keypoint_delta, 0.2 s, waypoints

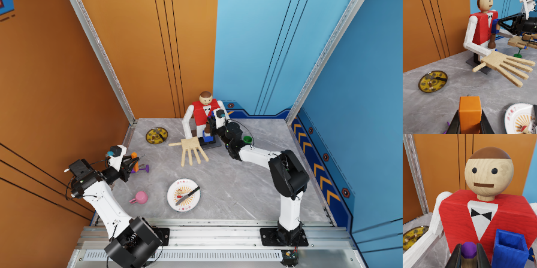R 43 620 630, -53 -3 85, 85 0 53, 17. L -289 604 373, 52 28 81, 83 4 -55, 18. Camera 885, -1 77 64, 100 1 0

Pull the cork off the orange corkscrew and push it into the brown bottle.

R497508502511499505482499488 L501496500490492508521495488
